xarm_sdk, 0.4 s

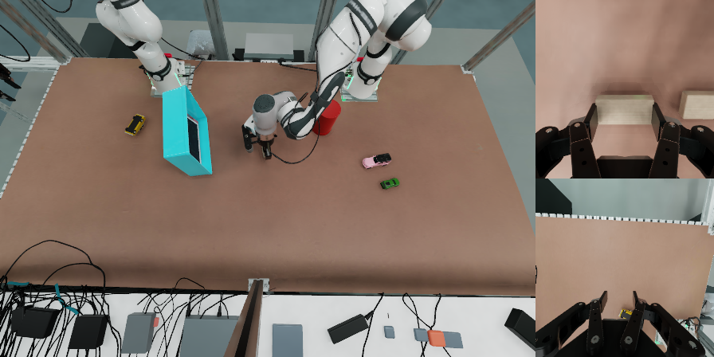R 309 -921 301, 0 0 -100, -100 -2 0, 55. L 395 18 22, 0 1 -100, -98 -20 0, 60. Camera 840 28 931, -32 0 -95, -2 100 1
right.set_servo_cartesian([308.8, -921.0, 301.3, 179.9, 0.1, -88.6])
right.set_gripper_position(527)
left.set_servo_cartesian([395.4, 17.9, 21.8, -179.9, 0.3, -78.7])
left.set_gripper_position(572)

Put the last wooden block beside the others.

right.set_gripper_position(520)
left.set_servo_cartesian([393.7, 16.6, 18.7, -180.2, 0.0, -78.6])
left.set_gripper_position(186)
